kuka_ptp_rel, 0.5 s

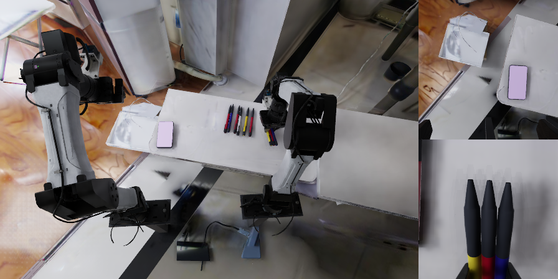R joints -8 102 65 -57 0 -11, 289 -270 38, -6 1 -100, 6 -100 -1, 30. L joints 12 77 97 -83 7 11, 280 269 304, 47 -2 -88, -1 -100 2, 94. Camera -159 -13 841, 46 -1 -89, -5 -100 -1

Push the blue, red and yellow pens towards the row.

R: PTP_REL {A1 3.62, A2 5.06, A3 1.34, A4 3.66, A5 0.14, A6 15.12}
R: GRIP(24.3)
L: GRIP(94.6)
